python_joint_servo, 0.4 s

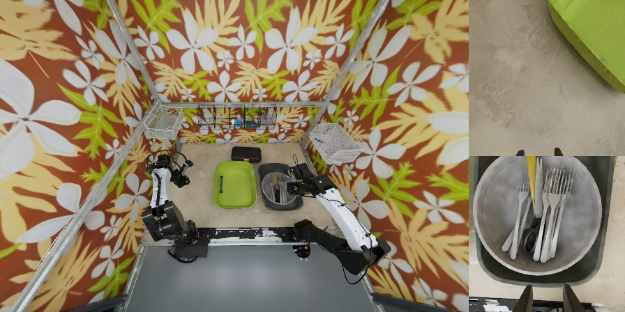R joints 18 58 64 -76 5 13, 194 -256 197, 33 1 -94, 7 -100 1, 28. L joints 23 81 72 -72 20 62, 271 355 172, 27 -25 -93, -66 -76 1, 28. Camera -119 64 893, 63 0 -78, -1 -100 0
right.servo_j([0.321, 1.017, 1.116, -1.333, 0.090, 0.229])
right.gripper.move(0.028)
left.servo_j([0.395, 1.412, 1.264, -1.251, 0.345, 1.078])
left.gripper.move(0.028)

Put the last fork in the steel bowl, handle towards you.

right.servo_j([0.329, 1.020, 1.140, -1.325, 0.090, 0.229])
left.gripper.move(0.027)
